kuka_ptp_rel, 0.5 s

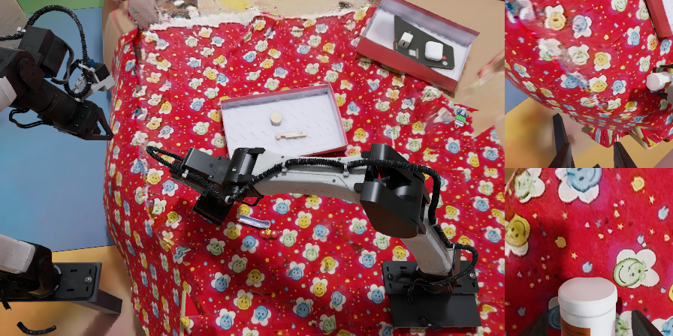R joints 72 126 99 -44 3 7, 167 64 41, 16 30 -94, 90 -44 1, 65. L joints -13 87 77 -73 23 11, 266 280 178, 3 -40 -91, -44 -83 35, 34. Camera -152 -13 894, 43 -2 -90, -1 -100 1

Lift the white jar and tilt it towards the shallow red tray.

R: PTP_REL {A1 -0.07, A2 0.05, A3 0.19, A4 -0.24, A5 -0.01, A6 -0.10}
R: GRIP(65.5)
L: GRIP(35.4)
